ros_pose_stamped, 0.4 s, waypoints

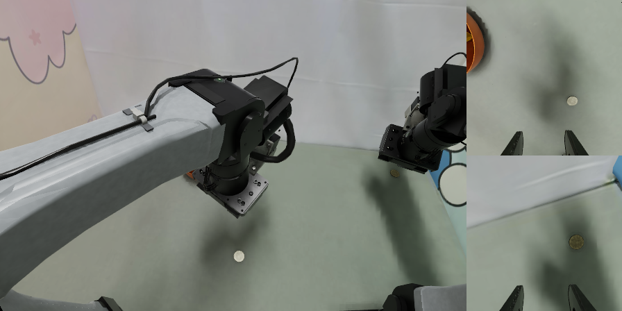R 316 -325 84, 32 -15 -94, -45 -89 -1, 41. L 207 37 133, 8 -5 -100, -67 -74 -2, 39. Camera 3 49 561, 57 -4 -82, -4 -100 1
right_pose: {position: {x: 0.3162, y: -0.3254, z: 0.0839}, orientation: {x: 0.957, y: -0.227, z: 0.175, w: 0.035}}
right_gripper: {position: 0.0410}
left_pose: {position: {x: 0.2073, y: 0.0368, z: 0.1334}, orientation: {x: 0.932, y: -0.360, z: 0.048, w: 0.009}}
left_gripper: {position: 0.0386}

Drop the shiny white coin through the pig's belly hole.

right_pose: {position: {x: 0.3215, y: -0.3761, z: 0.0385}, orientation: {x: 0.930, y: -0.331, z: 0.151, w: 0.055}}
right_gripper: {position: 0.0401}
left_pose: {position: {x: 0.1481, y: 0.0272, z: 0.0436}, orientation: {x: 0.890, y: -0.456, z: -0.005, w: -0.005}}
left_gripper: {position: 0.0399}
